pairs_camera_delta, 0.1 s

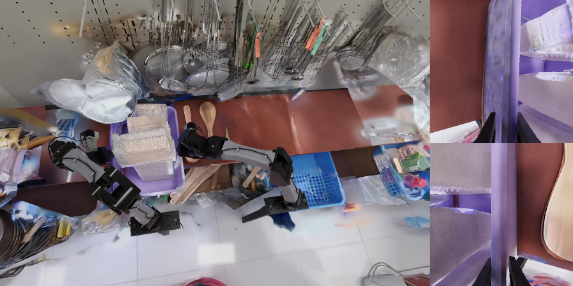R -155 28 1059, -62 2 78, 78 12 62, 19. L -438 48 1011, 31 -13 94, 89 -32 -33, 22. Camera 1121, 13 -39 -91

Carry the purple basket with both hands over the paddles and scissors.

R: position x=-1 y=-26 z=+12 rotation rx=+6.2 ry=+1.9 rz=+6.6 grip=+34 | L: position x=+26 y=+15 z=+3 rotation rx=-1.9 ry=+6.1 rz=-3.5 grip=+30
